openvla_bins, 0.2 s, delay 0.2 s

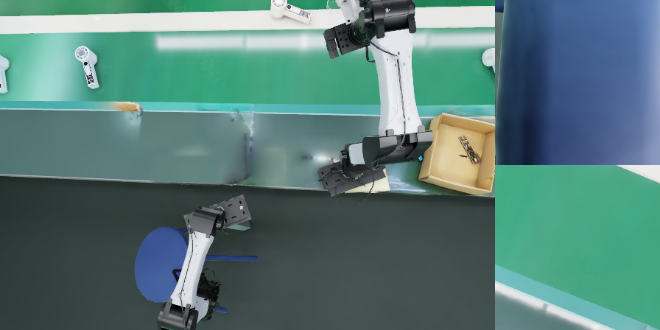R 253 -319 807, -3 -20 98, 94 -34 -4, 95. L -274 424 1255, -79 -21 57, -50 -29 -81, 30. Camera 1037, -12 -22 -97

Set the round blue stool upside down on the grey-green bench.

128 128 128 128 128 128 255 126 126 119 128 136 135 0
